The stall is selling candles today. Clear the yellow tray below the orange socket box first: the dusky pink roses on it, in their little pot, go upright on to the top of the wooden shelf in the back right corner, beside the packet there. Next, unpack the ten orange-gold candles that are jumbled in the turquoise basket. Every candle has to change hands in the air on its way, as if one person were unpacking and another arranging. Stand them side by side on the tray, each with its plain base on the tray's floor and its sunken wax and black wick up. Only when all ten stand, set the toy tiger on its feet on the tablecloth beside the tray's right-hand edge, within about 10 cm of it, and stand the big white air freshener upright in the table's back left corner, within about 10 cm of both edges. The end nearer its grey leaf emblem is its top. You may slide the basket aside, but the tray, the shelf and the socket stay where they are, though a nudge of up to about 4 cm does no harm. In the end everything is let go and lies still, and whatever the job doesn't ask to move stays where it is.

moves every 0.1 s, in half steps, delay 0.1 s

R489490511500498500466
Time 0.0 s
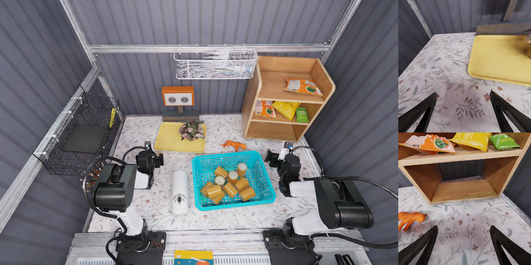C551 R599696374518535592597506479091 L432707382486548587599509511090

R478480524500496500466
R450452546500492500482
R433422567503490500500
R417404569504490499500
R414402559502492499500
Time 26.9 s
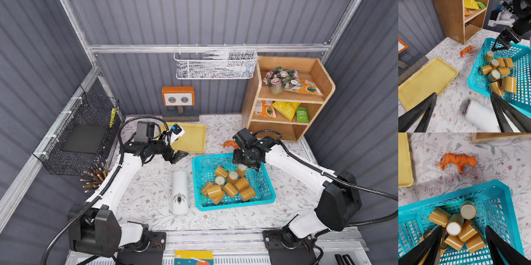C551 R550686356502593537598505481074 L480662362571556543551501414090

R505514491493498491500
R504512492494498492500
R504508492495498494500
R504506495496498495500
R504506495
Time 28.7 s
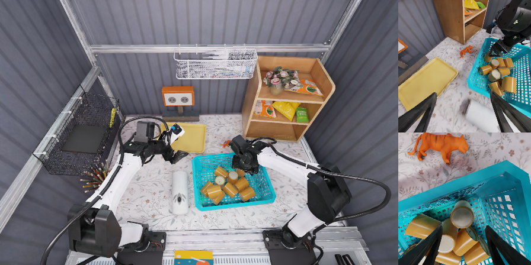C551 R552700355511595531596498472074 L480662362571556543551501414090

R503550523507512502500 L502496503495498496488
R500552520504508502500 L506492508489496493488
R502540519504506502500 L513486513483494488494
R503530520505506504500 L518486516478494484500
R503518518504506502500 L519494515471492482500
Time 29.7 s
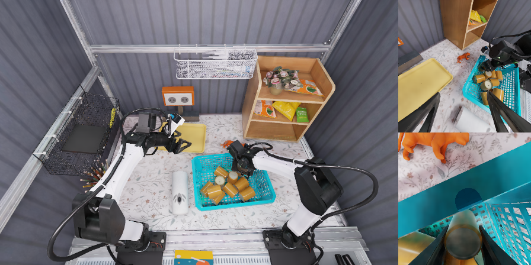C551 R552710357511594533595500468050 L484655367576553538555479419079

R505488504500504500460 L521498511465492481500
R505472504500504500460 L520498512464492483500
R505444504 L519498515464492483500
R505416506 L519500515464492483500
R501390512505504504490 L519502511466492486500
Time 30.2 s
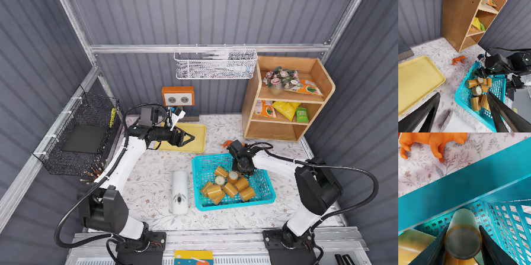C551 R552709357512594531595498468050 L487652370580550534556460427079

R499376511508504507490 L517504509469494486500
R502376506508504507490 L515504509471494489500
R500382503514506515490 L516504511470494488500
R497386502523510523490 L517506512467494487500
R497410500520508522490 L515508509473496491500
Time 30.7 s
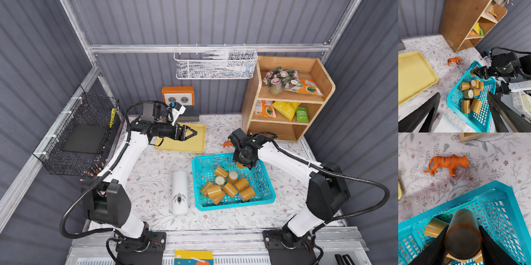C551 R551690359510593535594503467050 L490650372582548530555445437079

R488416507526510530490 L513508510471496489500
R478426514531510537490 L516506511470496488500
R474422518537510545490 L518504514466494486500
R469418519541508549490 L519506515465494487500
R468410520543508552490 L519506515462494487500
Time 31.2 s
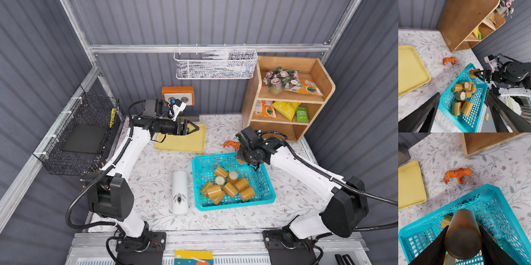C551 R551679358499588548590522463050 L493648375585546527553433448079

R466404524545506554490 L518506514462494487500
R466400524546506556490 L520508512462494487500
R466394524547504557490 L519508511460496488500
R461396535547504557490 L520508512460496488500
R456398544550502558490 L520508512460496488500
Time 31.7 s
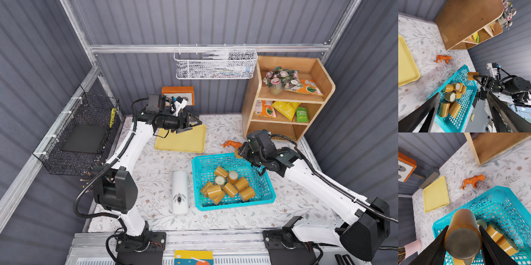C551 R548669358481574565580550467050 L496645378587543522549421463079

R448408563549500556490 L519512511460496488500
R444416574547500554490 L519512511460496488500
R443414580549498553490 L519512511460496488500
R440416582549498550490 L519512511459496489500
R445418576548496549490 L519512511459496489500
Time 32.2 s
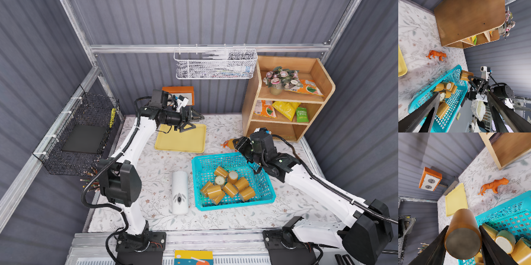C551 R541665366467555577565572476050 L499644380590540517543412481079

R451414571549494550490 L519512511460496491500
R458406563552494551490 L519514511458496492500
R461402558554494549490 L519514511457496490500
R464398548554492549490 L519514511457498490500
R469396542555492548490 L517518509457498490500
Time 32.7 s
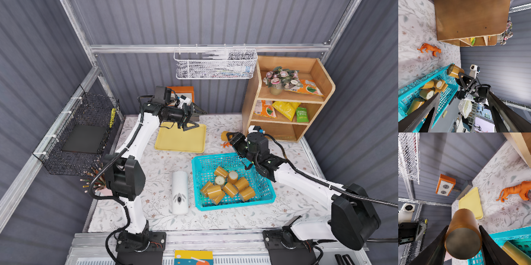C551 R534665376458535584550586488050 L502642382592537512538407499079

R479394532555492548490 L517518509458498492500
R483392523556490545490 L517518509457498493500
R487392515553490542490 L520518510457498493500
R492390509552490541490 L522520508455498492500
R494396502546492533490 L526526505462498494500
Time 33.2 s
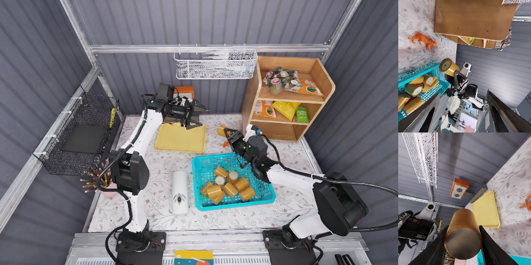C551 R530662381452513587533594504050 L505641385594534507532407518079

R497404500539492528490 L529528505471500495500
R499412498536494523490 L531526507479500496500
R500422497530494519490 L527526509485500497500
R500434497527496515490 L519528511489500499500
R500438497524496514490 L517532512490500500500
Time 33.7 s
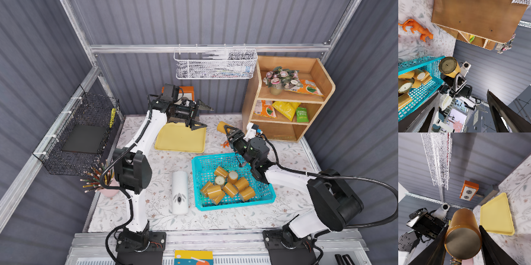C551 R530657382450500587525596514050 L510641384595532504530409529079

R502440499523496513490 L517538512490500500500
R500442497521496511490 L520538512491500502500
R500444497521496511490 L519538511491500502500
R500444497521496511490 L513540513491500502500
R500444497521496511490 L508540514492498503500
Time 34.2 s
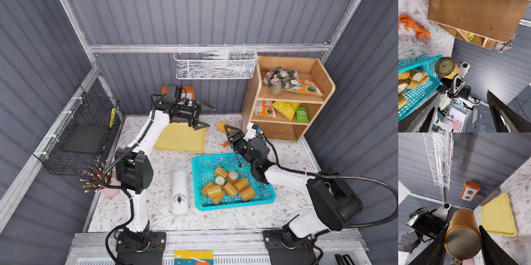C551 R530657382450499587524596515050 L513641384595531503529409530079

R500444497520496510490 L503540513492498503500
R500444497520496510490 L503540513492498503500
R503448498519496511490 L501540512491498505500
R503450498517496509490 L501542512491498505500
R503450498517496509490 L501542512491498505500
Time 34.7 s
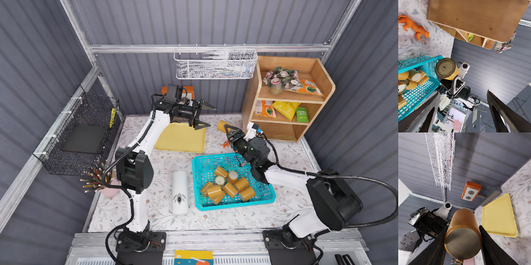C551 R530656382450498587523596516050 L514641384595531503528409530079

R500452497517498509490 L501542512491498505500
R500452497517498509490 L501542512491498505500
R500452497517498509490 L501542512491498505500
R500452497517496509490 L502538509492498503500
R500452497517496509490 L501528507495498504500
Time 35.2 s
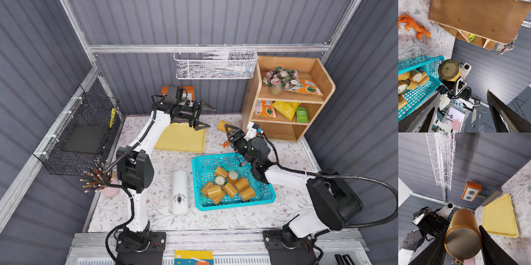C551 R530655382450497587523596516050 L514644385595531502529410532079

R500454497517496509490 L501510504
R500454497516498508490
R500454497516498508490 L500496503
R502456499516498508490 L501496502
R500456497516498508490
R500456497516498508490 L501496502
R500456497516498508490 L501496502
R500456497516496508490 L500496503
R500456497516496508490 L500496500
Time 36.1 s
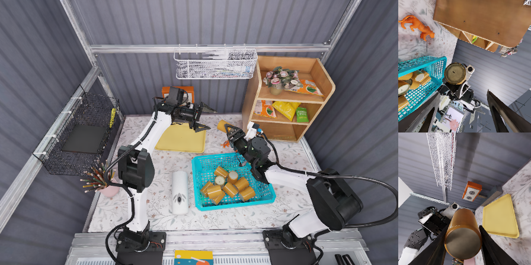C551 R530655382450496587522596517050 L514647385595533502530411534079

R500458497515498509490 L500496500
R502462499513498507490 L500496500
R502462499513498507490 L500496500
R500464497512498506490 L500496500
R502464499512498506490 L500496500
R502464499512498506490 L506498501
R502464499512498506490 L512500499504498499500
R502464499512500506490 L527508499506496501500
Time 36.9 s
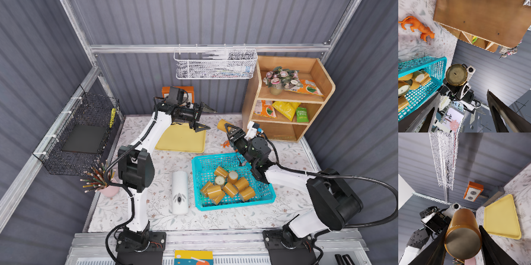C551 R530654382450495586522596518050 L514647386594533503530411534079

R502464499512500506490 L537514499504496502500
R502466499512500506490 L534502499506496501500
R502468499512498506490 L530492502506496498500
R502470499511498504490 L522498506503494498500
R502472499509500505490 L518500507
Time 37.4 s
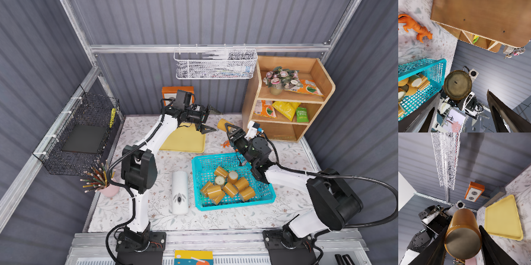C551 R530653382450493586521596520050 L522650385594533504531410532079

R502474499508500504490 L516500505
R502474499508500504490 L512498503
R499474498508498504490 L512502503
R499474498508498504490 L514506505
R499474498508498504490 L515508503
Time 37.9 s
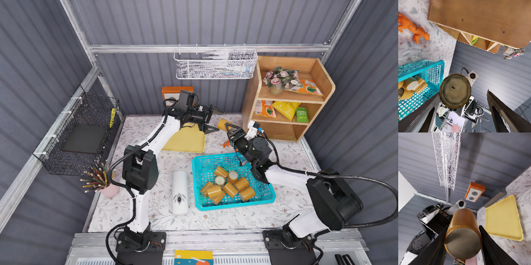C551 R530653382450493586521596520050 L525650385594533505530410532079

R499474498508500504490 L514506505
R498474497508498504490 L510506503
R498476497508498504490 L504506505
R499476498508498504490 L501504504
R499476498508498504490 L499504506
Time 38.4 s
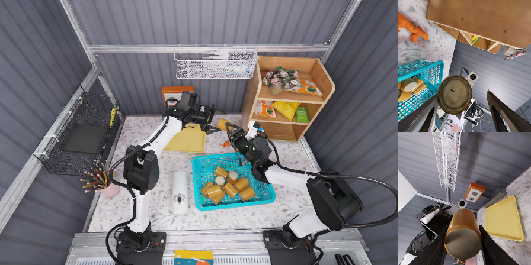C551 R530653382450493586521596520050 L527650385594533505530410532079

R499476498508500504490 L499506506
R499478498508500504490 L499506506
R499478498507500502490 L499506506
R499478498507500502490 L499506506
R499480498507500502490 L499506506
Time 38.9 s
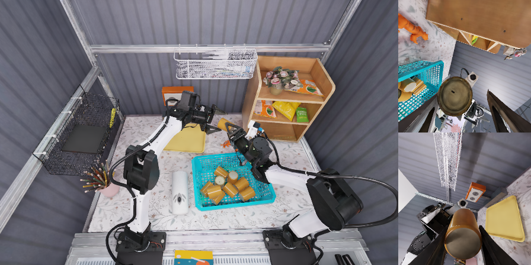C551 R530652382449492586520596521050 L527650385594533505529410531079

R499480498507498502490 L499506506
R499480498507498502490 L500504503
R499480498507498502490
R499480498505500504490
R500480500505500504490
R500480500507500502490
R499480498507500502490
R499480498507500502490
R499480498507500502490
R499480498507500502490
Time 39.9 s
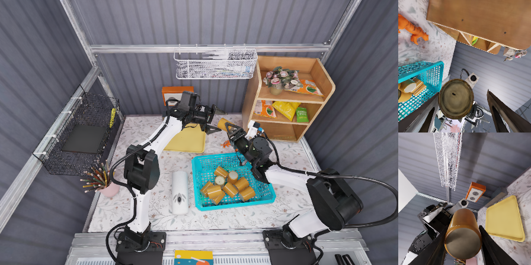C551 R530652382449492586520596521050 L527651386594533506529410532079

R499480498507500502490
R500480500505500504490
R500482500505500504490
R500482500505500504490
R499482498505500504490
R499482498505500504490
R500490500503500500490 L498498501500500500460
R500500500500500500490 L500498500500500500460
L500496500502502499460
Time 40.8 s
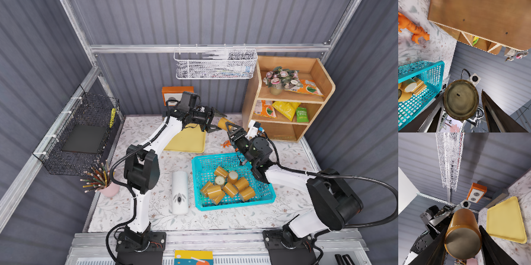C551 R530651382450490586519596522050 L527652386594533505530410533055

R497508500 L501494502504502499460
R497508500 L501494502504502499460
R497508500 L503494500504502499460
R497508500496498498523 L501494502
R497508500496498498523 L501494502
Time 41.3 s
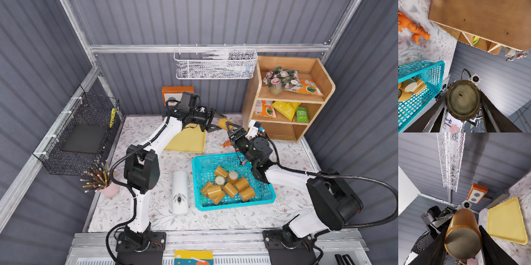C551 R531651382450490586519596523050 L527652385594533505530411533051

R497508500496498498521 L501494502
R497508500 L502492499
R497508500 L502492499
R498508501 L502492499
R500508500 L502492499
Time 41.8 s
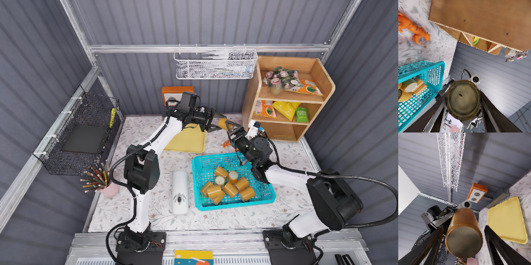C551 R530651382450490586519596523072 L527652386594534506530411533051

R500506500 L502492499
R507506487 L502492499
R516506472 L500492500
R528514451496500495500 L484488499
R535516435497502492500 L469484499
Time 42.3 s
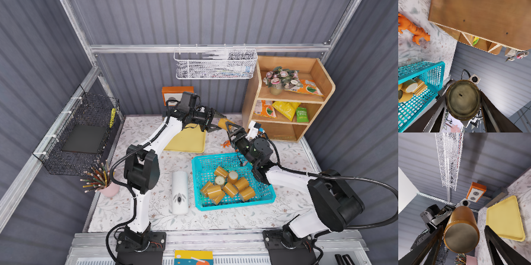C551 R531652381449491586520596522072 L527652386594534506530410532051

R520528454493500478500 L467498513515498506490
R502542476487500464500 L465510527527494512490
R486560498482498451500 L473520536540490519490
R478568504478496446500 L479530544544490524490
R475554504483494445500 L477540548548488529490
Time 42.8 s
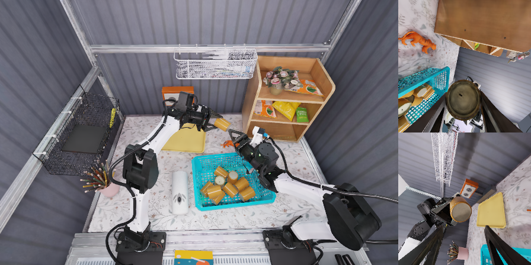C551 R534656373449501586530594517072 L522654389592537510534409524051

R477552500484492444500 L475548552547488532490
R484558495483492442500 L472554555547488534490
R487564493480490442500 L470558556545490536490
R490566487480490442500 L469558557547490537490
R493564485480488442500 L467558559546490540490
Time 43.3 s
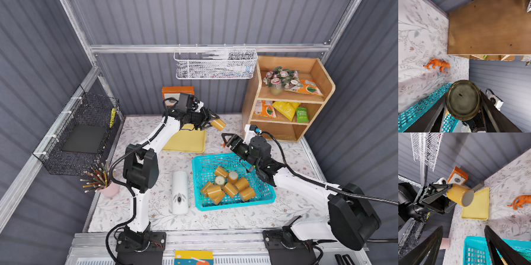C551 R530663373447524581556582512072 L519660396584548527549413502051

R496566478479486440500 L464554558546492540490
R502564476479484440500 L464548558548494542490
R505560471480482442500 L463546557546494543490
R509558465480482442500 L459544555544494544490
R512556460480480442500 L456542554543494545490
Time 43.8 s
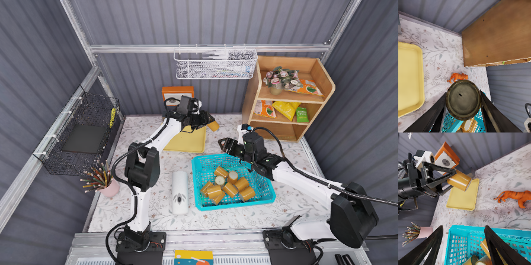C551 R528670370451549572578561512072 L512671405568559543570431482051

R514554456480478442500 L455540553541496547490
R520550454479476443500 L454536551541496549490
R525546450479476443500 L452536550539496551490
R527542446477474444500 L450534546538496552490
R530542441477472444500 L447532546535496551490
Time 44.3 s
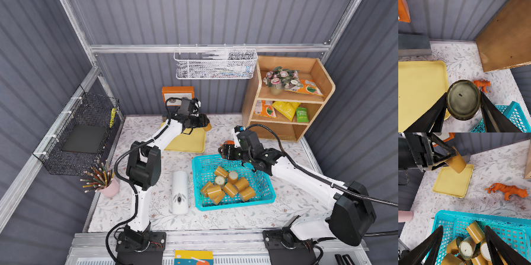C551 R529674363458568560590538520072 L505678412551565556586458471051

R533538439475470446500 L447534549533496553490
R538536435475470446500 L445538550533496553490
R541530435475470448500 L459554555527496545490
R541528435478470452500 L470568559523496536490
R538524445478476459500 L480560553518496526490
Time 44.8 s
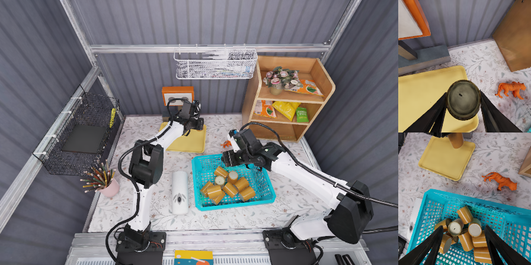C551 R533676354468583545593517533072 L497687419533568565593489465051

R540526441478474459500 L492550552515496516490
R541524442478474459500 L499526551516496508490
R536522449480478465500 L502500549520496502490
R529532462484484472500 L504486545520494500490
R523542474487488477500 L502480539519494498490
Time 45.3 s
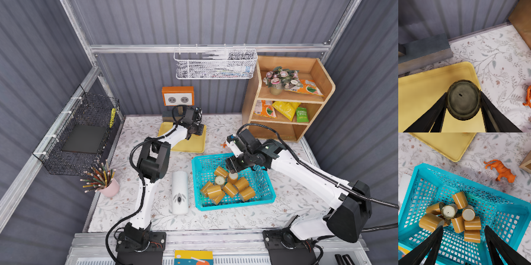C551 R537678346477591534589506545072 L497702423527571565593498464051

R520548480490492480500 L501478537517494499490
R518552481490494480500 L501482534514494499490
R516550482489494483500 L501482530514494499490
R513544487492496486500 L498480527514494499490
R513542490493496488500 L498478524513494500490
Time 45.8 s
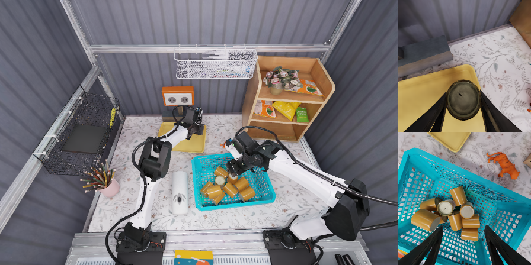C551 R538682345480593530587503549072 L497703426527570566593498463051

R513542490494498489500 L497478522513494500490
R513544490494498489500 L497480522513494500490
R513538490494498489500 L497480522512494499490
R513532490494498489500 L497480522512494499490
R511526491494498489500 L497480522512494499490
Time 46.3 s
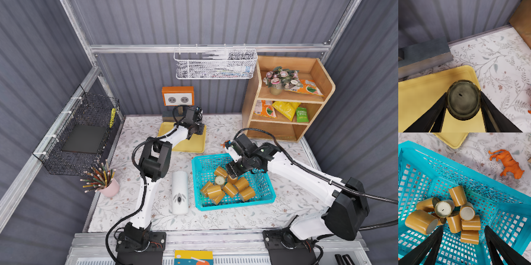C551 R538685345480593530587502549072 L497703426527569567593498464051

R514526489493500488500 L499480521512494499490
R514526489493500488500 L497478522512494499490
R516526488493500488500 L498480520510496500490
R515524486493500488500 L498480517510496500490
R515524486491500489500 L499482516510496500490
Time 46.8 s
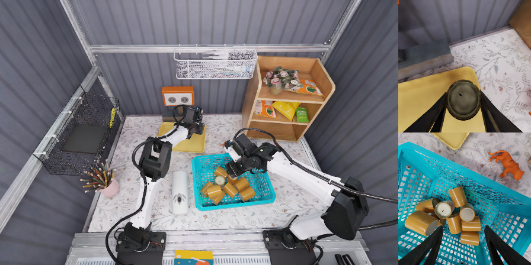C551 R537685345480593531587502549072 L497703427527569567593498464051

R515524486491500489500 L498484514508496501490
R515524486491500489500 L497484515507496499490
R515524486491500489500 L495486514507496499490
R515524486491500489500 L497486512507496499490
R515522486493500491500 L499486511507496499490
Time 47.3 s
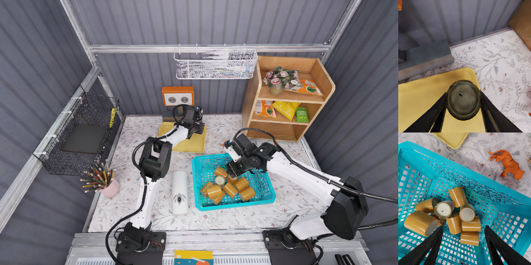C551 R537685345481593530587502549072 L497702427527568568593499464051

R513516487495500491500 L499486511507496499490
R510510490497498492500 L497486512507496499490
R507506492 L497486512507496499490
R505506494 L497486512507496499490
R505506494 L499486511507496499490
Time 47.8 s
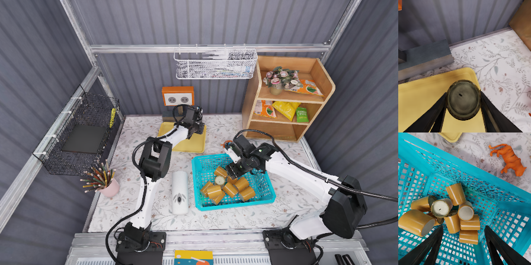C551 R539687345484594528587500549072 L497702427527568568593499464051

R505506494 L499486511507496499490
R505506494 L499488511507496499490
R505506494 L497488510506496501490
R505506494 L497490510506496501490
R505504494 L497490510
R505506494 L499490508
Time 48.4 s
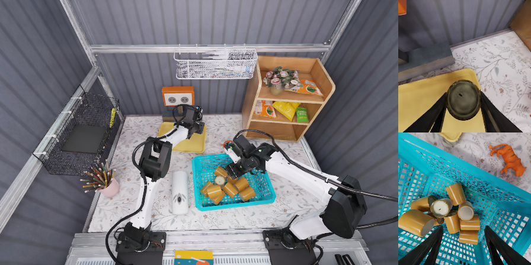C551 R539687345484595528587500549072 L497702428527567569594499465051

R504506495 L499490508
R504504495 L499490508
R502518496 L498502514
R502532499499500498500 L502512519
R501560504502500499500 L503522520
R497576512506500501500 L503526520
R493576521508500504500 L503518518
